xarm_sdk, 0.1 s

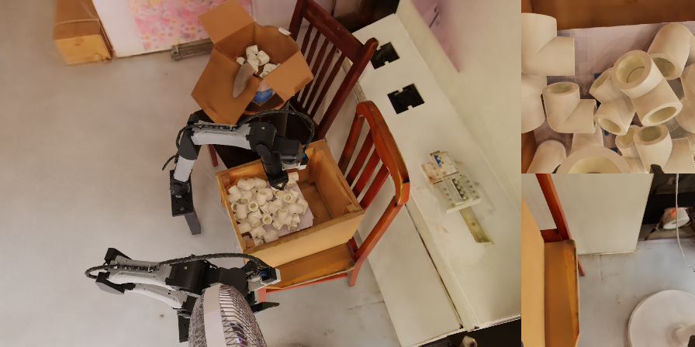R 269 -280 308, 85 -3 -53, -4 -100 0, 93. L 363 82 226, 19 -11 -97, 12 -98 14, 48. Camera 194 -527 1348, 9 50 -86, 99 -17 0
right.set_servo_cartesian([269.2, -279.8, 308.0, 179.7, -57.8, -1.9])
right.set_gripper_position(850)
left.set_servo_cartesian([362.7, 81.9, 226.4, 171.9, -10.1, 8.6])
left.set_gripper_position(440)

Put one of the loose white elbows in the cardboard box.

right.set_servo_cartesian([269.2, -279.8, 308.2, 179.6, -57.8, -1.8])
left.set_servo_cartesian([354.8, 97.2, 259.8, 176.6, -14.8, 10.5])
left.set_gripper_position(395)
